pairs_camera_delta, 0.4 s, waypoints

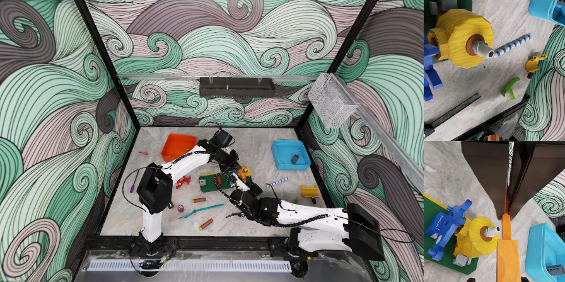R 155 182 793, 3 -45 89, 66 -66 -35, 32. L 131 128 827, 70 46 55, 69 -64 -34, 5. Camera 887, 1 -65 -76

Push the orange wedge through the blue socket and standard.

R: position x=-4 y=-10 z=-2 rotation rx=+1.4 ry=-2.6 rz=+1.6 grip=+1 | L: rotation rx=-0.1 ry=+0.0 rz=+0.0 grip=-5
